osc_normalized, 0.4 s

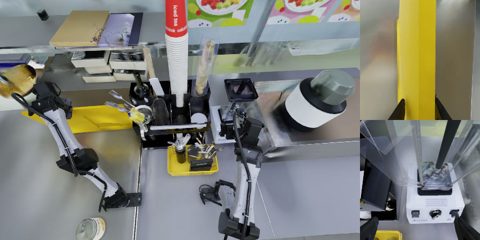R 278 -322 318, 83 -2 -56, -2 -100 1, 92. L 409 520 331, 45 41 -79, 86 2 50, 34. Camera -85 -48 974, 53 -3 -85, -6 -100 -1

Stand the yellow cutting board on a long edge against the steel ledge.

[0.000, 0.000, 0.000, 0.000, 0.000, 0.000, -1.00, 0.200, 0.021, -0.052, 0.000, -0.117, 0.006, -0.16]
